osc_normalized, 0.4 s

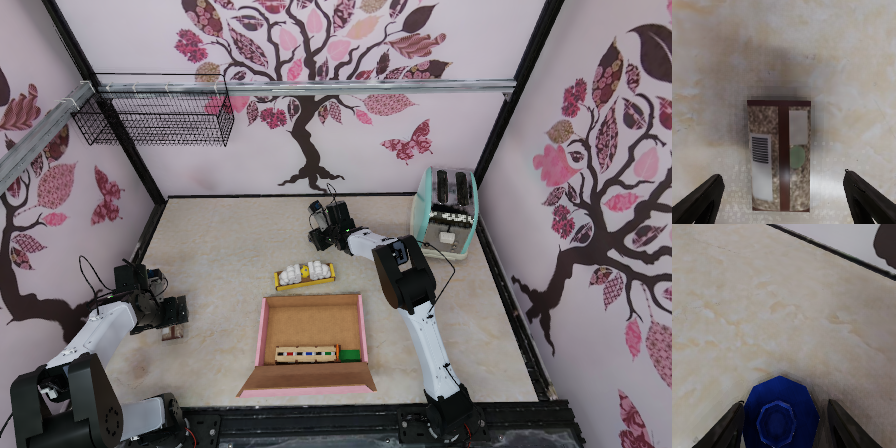R 561 -18 21, 60 48 -64, 62 -78 0, 61. L 260 376 52, 36 7 -93, 22 -97 2, 88. Camera -143 -54 879, 65 -2 -76, -3 -100 0

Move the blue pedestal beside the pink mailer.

[-0.002, 0.001, -0.009, 0.000, 0.000, 0.000, -0.20, 0.000, 0.001, -0.003, 0.001, 0.000, 0.001, -0.90]
